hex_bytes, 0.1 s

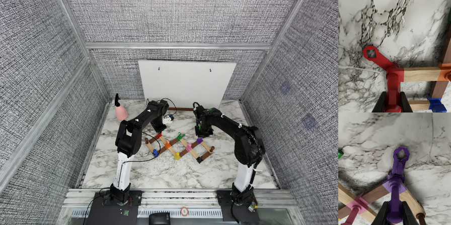R 212 810 461, 1 100 4, 100 -1 4, 19. L -68 812 504, -1 100 -2, 57 -1 -82, 19. Camera 886, 0 77 64, 100 0 0

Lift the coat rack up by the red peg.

8028047FE800800800FFF80280B7FF800800800DD5
